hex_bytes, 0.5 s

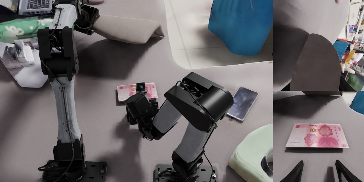R 16 847 638, -9 56 82, 99 -1 12, 70. L -173 695 960, 37 69 62, 32 -72 61, 61. Camera 871, 0 76 65, 100 0 0

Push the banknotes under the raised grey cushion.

8008008008008008004178468878298B67B57AA9FF
